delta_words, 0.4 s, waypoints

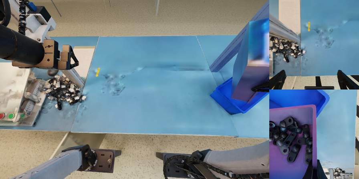R 423 348 188, -21 95 24, -44 13 -89, 7. L -237 246 234, 2 88 48, 100 1 -6, 93. Camera 566, -3 88 48, 100 3 0

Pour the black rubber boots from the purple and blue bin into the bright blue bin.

R right 12 away 26 tipaway 7 cw 18 tipleft 18 close 7
